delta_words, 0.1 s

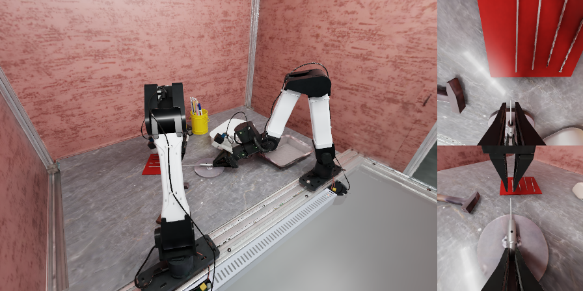R -12 532 672, -86 51 1, 1 0 100, 12. L -163 511 672, 0 100 -3, -1 3 100, 17. Camera 561, 0 55 84, 100 0 0

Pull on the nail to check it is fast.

R right 6 down 6 near 1 tipright 2 open 14 L left 57 up 29 away 24 tipnear 2 cw 2 tipleft 10
